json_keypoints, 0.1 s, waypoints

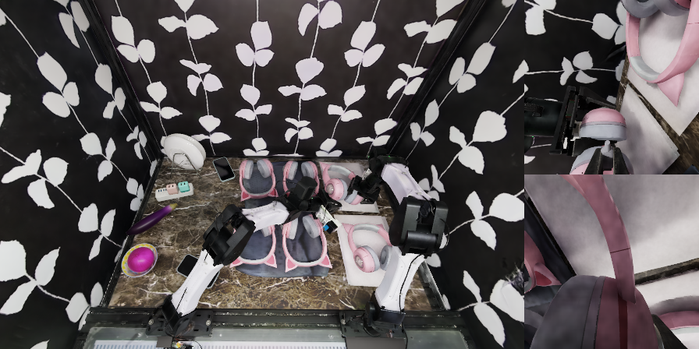R 428 -331 109, 16 15 -98, -45 -87 -21, 57. L 360 -235 150, 13 -94 -32, -15 30 -94, 10. Camera -109 58 897, 64 -1 -77, 0 -100 2
{"right": {"points": [408.9, -349.4, 226.3, 445.5, -297.8, 117.4, 410.8, -364.6, 101.2]}, "left": {"points": [344.8, -122.3, 187.9, 358.1, -230.4, 135.2, 362.7, -239.5, 163.8]}}

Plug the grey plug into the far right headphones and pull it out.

{"right": {"points": [409.2, -350.2, 226.2, 436.4, -315.4, 113.1, 419.7, -347.6, 105.3]}, "left": {"points": [350.8, -126.6, 193.9, 363.5, -237.1, 147.7, 366.3, -242.9, 166.7]}}
